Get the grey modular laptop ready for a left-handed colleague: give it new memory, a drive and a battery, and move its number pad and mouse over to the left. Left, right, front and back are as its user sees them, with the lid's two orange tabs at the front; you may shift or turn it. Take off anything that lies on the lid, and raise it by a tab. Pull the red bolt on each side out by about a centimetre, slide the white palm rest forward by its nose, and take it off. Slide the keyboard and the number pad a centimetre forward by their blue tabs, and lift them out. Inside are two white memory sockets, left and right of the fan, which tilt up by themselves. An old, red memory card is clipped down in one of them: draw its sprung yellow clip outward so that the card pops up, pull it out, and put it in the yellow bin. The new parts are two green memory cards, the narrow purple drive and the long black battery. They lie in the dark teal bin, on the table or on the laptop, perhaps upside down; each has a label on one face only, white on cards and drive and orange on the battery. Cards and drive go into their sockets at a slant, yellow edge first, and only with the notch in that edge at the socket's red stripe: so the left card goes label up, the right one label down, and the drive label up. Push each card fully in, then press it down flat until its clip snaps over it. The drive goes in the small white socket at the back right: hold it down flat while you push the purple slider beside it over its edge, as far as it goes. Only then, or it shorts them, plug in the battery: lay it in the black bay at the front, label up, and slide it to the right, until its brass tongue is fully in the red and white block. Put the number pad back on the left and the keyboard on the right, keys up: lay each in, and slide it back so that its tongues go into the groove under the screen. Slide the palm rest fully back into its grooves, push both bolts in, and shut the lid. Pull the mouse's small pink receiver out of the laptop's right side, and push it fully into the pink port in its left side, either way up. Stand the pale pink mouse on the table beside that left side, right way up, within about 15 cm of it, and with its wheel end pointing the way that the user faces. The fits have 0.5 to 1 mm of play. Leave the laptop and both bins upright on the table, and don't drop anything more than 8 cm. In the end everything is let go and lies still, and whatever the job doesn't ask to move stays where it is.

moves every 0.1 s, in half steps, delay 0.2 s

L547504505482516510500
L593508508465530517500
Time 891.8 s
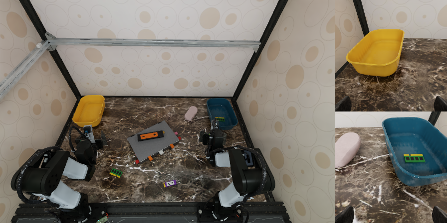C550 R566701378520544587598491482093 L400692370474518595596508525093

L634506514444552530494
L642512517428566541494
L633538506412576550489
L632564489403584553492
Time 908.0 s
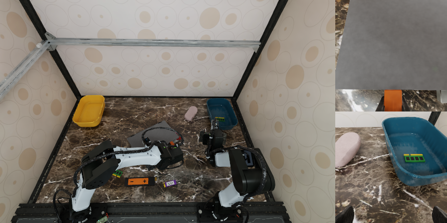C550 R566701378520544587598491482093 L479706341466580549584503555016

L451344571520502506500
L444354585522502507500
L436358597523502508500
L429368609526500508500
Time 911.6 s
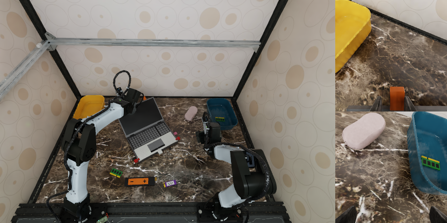C550 R557701380509560579593467514084 L434685410457563565585502553027

R433548460424384448489 L540470464
R432546455426376456483 L548466441498508496500
R430540449428372464488 L553462420493512496500
R430534447432370477482 L561482382478540497500
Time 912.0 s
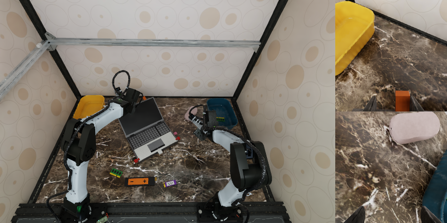C550 R549703382495581558562457565063 L433685410455562564584504554037

R427530440432368487488 L563502357462562499500
R421530434435366498487 L569526344448588502500
R416526431433366506492 L582534350442606498500
R408522425442386512500 L590540353440620496500
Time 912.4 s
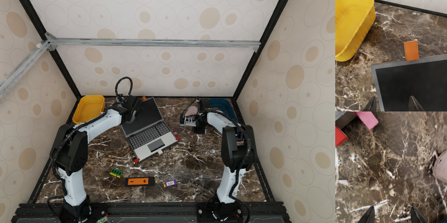C550 R539707384480595522500477597040 L437687389464570561592518534037

R405518423449408516500 L592542352439628494500
R434506418458440513500 L595548345443636489500
R465498429467466510500 L596550336446638484500
R494492441473484504500 L595556326454632479500
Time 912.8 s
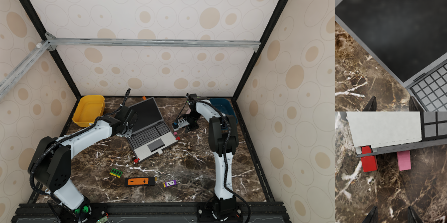C550 R525711382473596494453492588036 L443695369491587549594523476037

R499492454479492503500 L596558321460622474500
R499492461482494502500 L590550341473592472500
R500494464482496502500 L583538370483562472500
R499494468484498502500 L571510422493534474500
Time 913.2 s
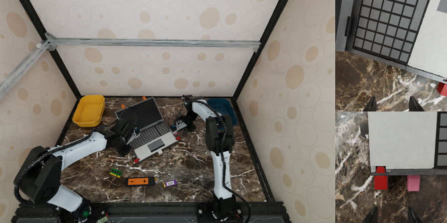C550 R523711378472595489448495585036 L450708344514596525566510426037

R501498472486498500500 L558490459497518476500
R503502478488500500500 L550478483498510477500
R503502485491500499500 L543480483496508481500
R503502492 L539480480493506481500
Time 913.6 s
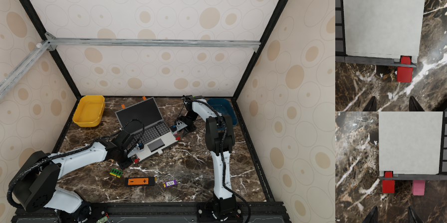C550 R523710375471594483447499585036 L453712337520596522557507418037

L539482478493506481500
L532484480494504484500
L524488485494502487500
L515494491496500492500
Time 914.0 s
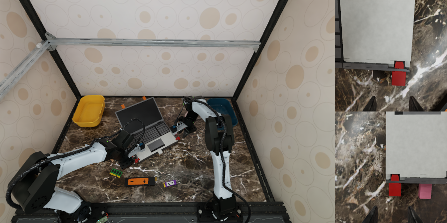C550 R523710374472594481447501585036 L457710336525595521555504416037

L508498496
L504498498
hold
hold
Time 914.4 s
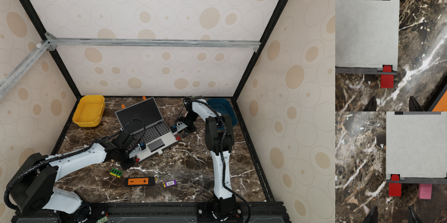C550 R523710374472594481447501585036 L458709334528594519555501416037

hold
R488520500503502502500 L504516512502504501500
R476538496506506502500 L507532522503506499500
R474550492503506502500 L511544524
R474546495504506501500 L510548521
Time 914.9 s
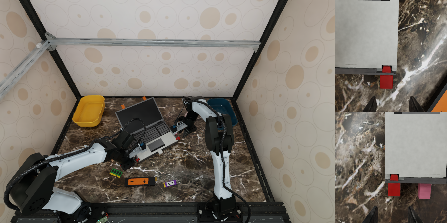C550 R523712374471594481447501585036 L459710335528594519554500416037

R478524505508504503500 L506534513
R485514505505504503500 L498524506
R490508501 L494516501
R493504500 L494516498
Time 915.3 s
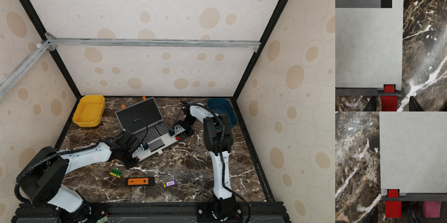C550 R521717373471594483449500586036 L461714337530593520553501415037

R493504496 L492516497
R494504494 L492516497
R496502495 L492516497
R497498498 L494512498
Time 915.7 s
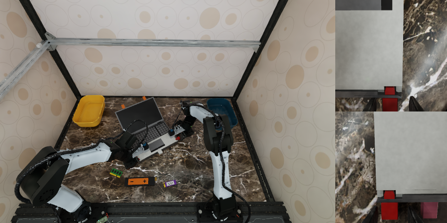C550 R521718373470594484449499586036 L461715337530593520553501415037

R494494501 L496506499
R497494501
R498496499
R500496500
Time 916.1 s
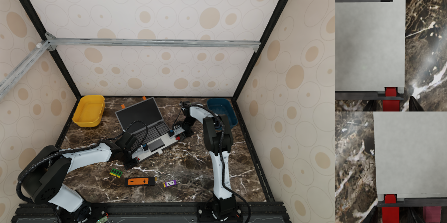C550 R520718373470594484450499586036 L461716337529594519552501415037

R500496500
R500494500
R502494501
R502494501
R502494501
R499494502
R499494502
R500494500
R502496501
hold
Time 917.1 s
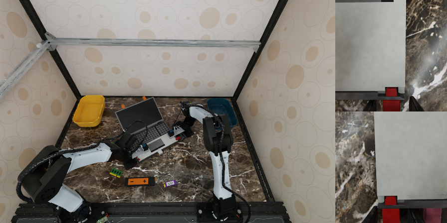C550 R520718373470594484450499586036 L461716337529594519552501415037

hold
hold
hold
R500502500500500500472 L501500498500500500470
R501502498500500500472 L501500498500500500470
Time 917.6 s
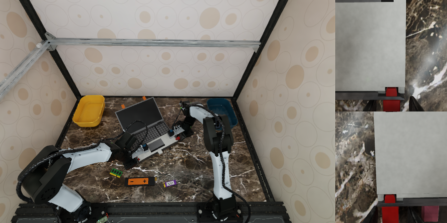C550 R520718373470594484450498586036 L461716337529594519552501415037

R500502500500500500486 L501500498500500500485
R499502502500500500493 L501500496498500499493
R499502502500500500493 L499500497498500499493
R499502502500500500493 L499500497498500499493
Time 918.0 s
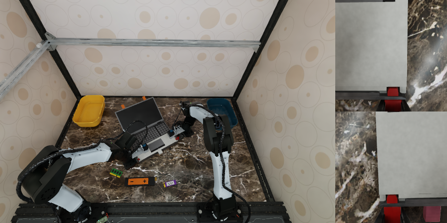C550 R520718373470594484450499586015 L460716338529594520553501415016

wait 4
R499502483500510500490 L489500502498512499490
R501502465501520498490 L478500507498522499490
R500502450501530498490 L468500512500532500490
R499502444499534497490 L465500517501536503490
R497502446499536497490 L466500523502538504490
R495502446499538497490 L467500528502540504490
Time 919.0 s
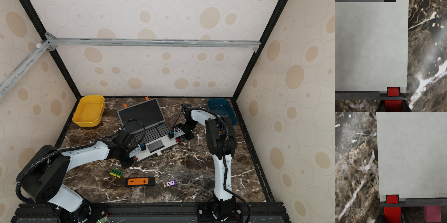C550 R520718368468594487458498591016 L457716338533593515545499410016

R495502446498540496490 L471500533502540504490
R494502448498540496490 L473500537503542502490
R491502448498540496490 L476500537505542503490
R491502448498540496490 L479500539505542503490
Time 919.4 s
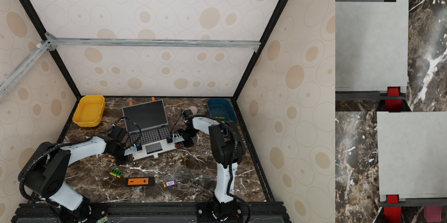C550 R518718358466594494476497597016 L451716341535593508526498403016

R489502452497540498490 L482500538506540502490
R489502455497538498490 L484500539506538502490
R500500471497528498490 L485500531506528502490
R513500484498520496490 L485500523506520499490
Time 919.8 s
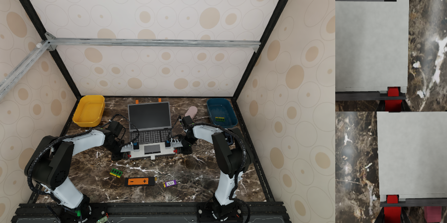C550 R517718350465594499491497600016 L448716344535593502511498401016

R522500495498512496490 L483500518506512499490
R529500500498510496490 L481500518504510501490
R524500499498508496490 L489500517504508501490
R522500500498506496490 L495500516504508501490
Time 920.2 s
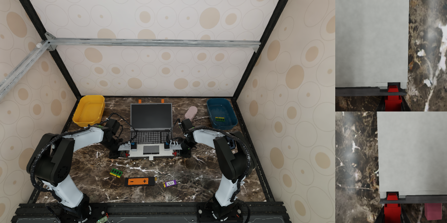C550 R516718347466594501498498600015 L444716346536593499505498400016

R517500499499506497490 L499500516504508501490
R517500499499506497490 L500500514504508501490
R517500499499506497490 L500500514504508501490
R514500500499506497490 L500500514504508501490
R514500500499506497490 L500500514504506501490
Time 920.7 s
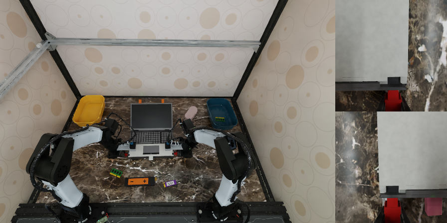C550 R517718347466594501498498600015 L443716346536593499504498400016

R514500500498506496490 L500500514504506501490
R514500500499506497490 L500500514504506501490
R513500502499504497490 L501498513504506501490
R513500502 L501500510504504501490
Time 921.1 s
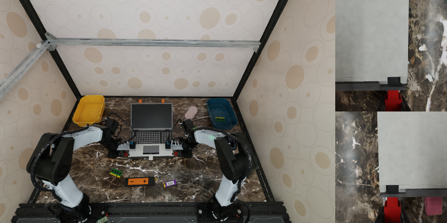C550 R517718347465594501499498600015 L443716346536593499503498400016

R513500502 L500500507
R513500502 L500500507
R513500502 L500498507
R513500502 L498498503504500501514
R513500502 L496498499
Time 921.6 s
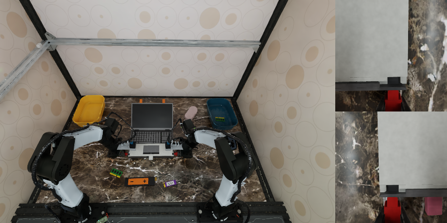C550 R517718347465594501499499600015 L443716347536593499502498400016

R511500502501502496514 L493496496505496503514
R508498503 L491496485499488504500
R502498504499500497514 L485478478497486505500
R489498502 L481460478495486504500
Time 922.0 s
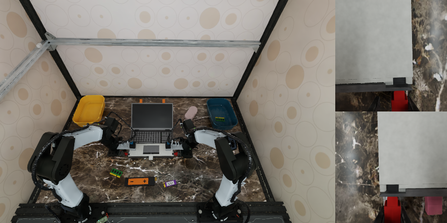C550 R519718347466594501501499600028 L444716349536593502498503400031

R489482505 L477446480492482504500
R493464507 L474440481491478506500
R493446510503498499500 L468452491488446511500
R492434509504500501500 L461466494485414516500
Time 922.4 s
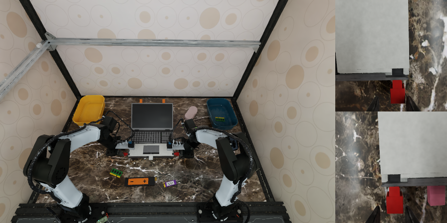C550 R520717346467594499502502600030 L442711349536593504500504400031

R467436500500530486500 L458480499485382516500
R440442489496558473500 L456488502487362516500
R417460484499588468500 L456492502492350509500
R414474484506608468500 L457496503497346505500
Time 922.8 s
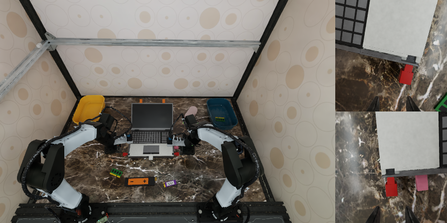C550 R518708347470595502509500600030 L438707351529595512531502405031

R430492494520626477506 L457494507506344499500
R433500504532634488506 L456492512512342493500
R430508512544634503505 L451488516517358489500
R421512518553632518500 L448486521520374487500
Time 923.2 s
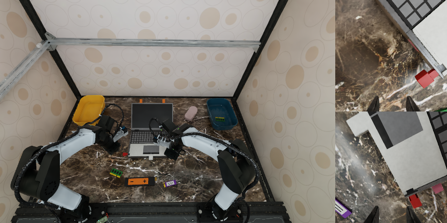C550 R504703339491599515556493582036 L432707353511596526586503450031

R413512519559628534500 L458488516515410491500
R405514517564622549500 L472490506512438493500
R401514512556598546500 L478492500508460498500
R401510509548576544500 L483494496506470499500
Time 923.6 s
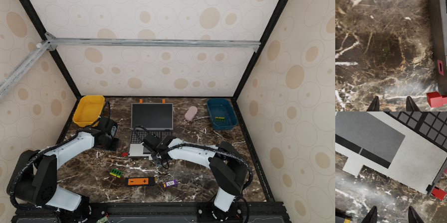C550 R492705337500592538592485535037 L428706356503594534599501489031

R424502517534550532500 L486494493504476501500
R444488523527532525500 L487496491504480501500
R463484524522518517500 L488496492504484501500
R468488520517508511500 L492498495503488499500
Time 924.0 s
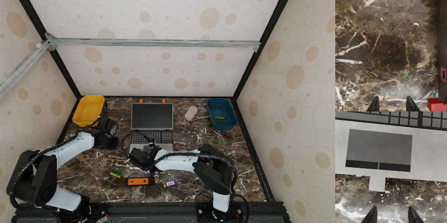C550 R484709336502587550599493508037 L427706356501593536600501496031

R472492517514504507500 L496498499501492498500
R471494515513502506500
R475496512511500505500
R481498507508498503500
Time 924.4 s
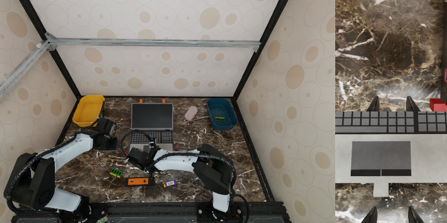C550 R482707338502584554600498501037 L426705356498593537600501503031

R489498502
R494498501
hold
hold
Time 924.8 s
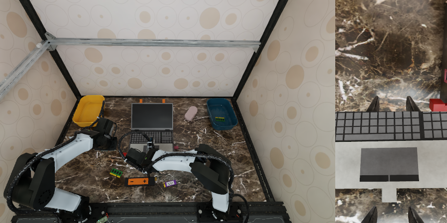C550 R480707339500582557600499501037 L426705356498593537600501503031

hold
hold
hold
hold
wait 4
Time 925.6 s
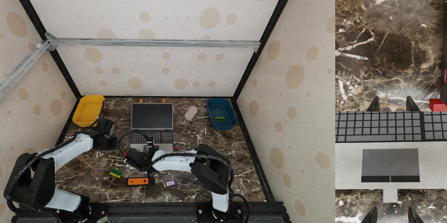C550 R480707339500582557600499501037 L426705356498593537600501503031

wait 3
R499522504
R496542509
R495554516502500501500
R498556518
R503538514
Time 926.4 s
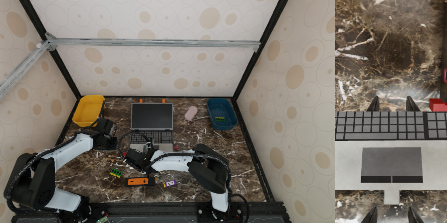C550 R478711340500582557600498502037 L426705356499593537600501502031

R505520511
R504508508
R507508504
R509508504
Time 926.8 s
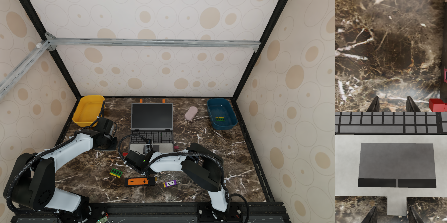C550 R477714341499582558600499503037 L426705356499593537600501502031

R512508503
R511508502
R506504502
hold
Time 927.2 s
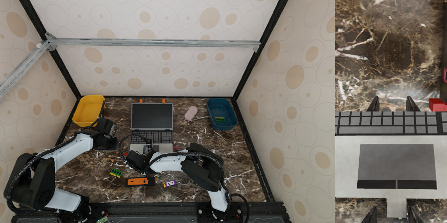C550 R478715341499582558600499502037 L426705356499593537600501502031

hold
hold
hold
R501500498500502500471
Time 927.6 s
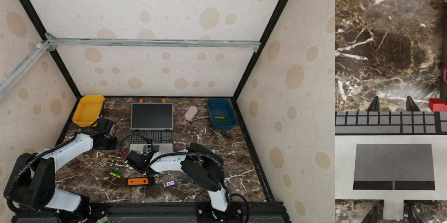C550 R478716341499582558600499502037 L426705356499593537600501502031

R500500500500502500471
R500500500500500500485
R500500500500500500488
R500500500500500500488
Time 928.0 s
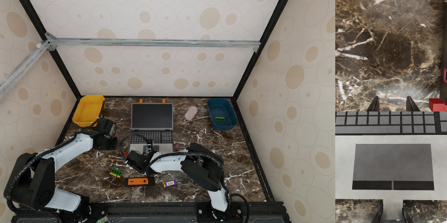C550 R478716341500582558600499502021 L426705356499593537600501502031

R500500500500500500488
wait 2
R502498482
R501496465
R503496452
R505496438
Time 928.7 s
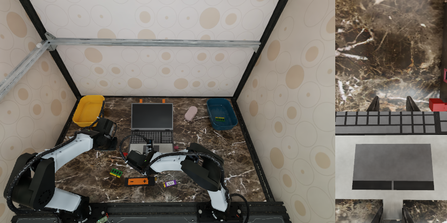C550 R479716341500581558600499501021 L426705356499593537600501502031

R507496435
R507496431
R506496432
R507496435
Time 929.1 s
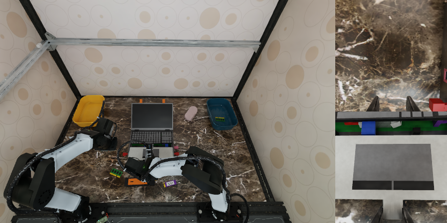C550 R478716333500581559600499501021 L426705356499593537600501502031

R507496452
R506494468
R508494481
R505494484
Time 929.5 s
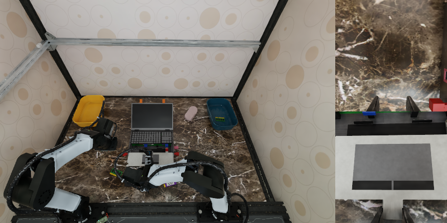C550 R478716327500580559600500500021 L426705356499593537600501502031

R504494486
R504494486
R503494488
R503494492
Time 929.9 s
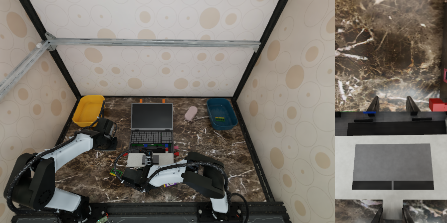C550 R479716326500581559600500501021 L426705356499593537600501502031

R501496498
hold
hold
R501498503
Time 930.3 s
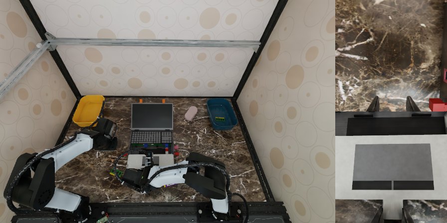C550 R479715325500582558600499501021 L426705356499593537600501502031

hold
R501498503
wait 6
R502478497
R504456493500502500490
R541438503494504498490
R578428516489504495490
R616438528483504493490
